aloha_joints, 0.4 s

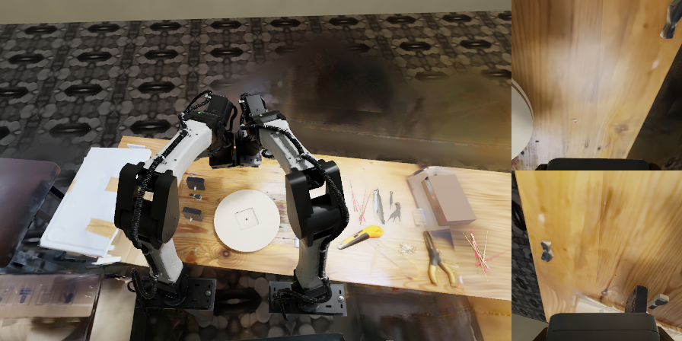R joints 22 108 87 -50 -17 106, 379 27 131, 19 38 -90, -96 -10 -25, 56. L joints -15 101 81 -52 6 -111, 376 62 129, 26 -17 -95, 96 10 25, 56. Camera -119 -32 881, 52 1 -86, 4 -100 1
[-0.262, 1.765, 1.409, -0.910, 0.101, -1.929, 0.60, 0.385, 1.880, 1.523, -0.875, -0.289, 1.855, 0.60]

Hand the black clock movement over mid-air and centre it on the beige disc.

[-0.257, 1.760, 1.405, -0.912, 0.102, -1.926, 0.83, 0.380, 1.878, 1.520, -0.878, -0.289, 1.849, 0.16]
